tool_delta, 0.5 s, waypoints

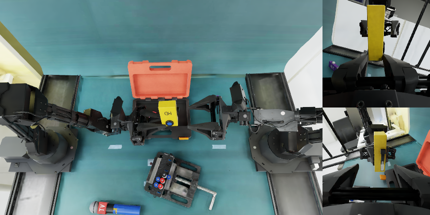R 88 608 250, -99 12 7, 10 27 96, 72. L -6 658 252, 98 -22 2, -4 -29 -96, 29. Camera 873, -2 91 42, 100 2 0

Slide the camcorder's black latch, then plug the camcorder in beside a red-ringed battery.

R493502503499498501501 L490510492494498498471
